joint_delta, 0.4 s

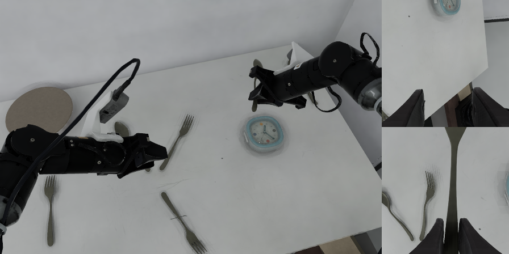R joints -1 96 -75 33 52 13, 405 -208 183, 41 41 -82, -37 -74 -56, 10. L joints -17 87 -68 -57 63 9, 288 45 231, 9 -78 -62, -14 -63 76, 35. Camera 13 44 770, 51 -13 -85, -25 -97 0

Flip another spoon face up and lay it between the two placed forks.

R530463547635492534490 L525500516417487419500
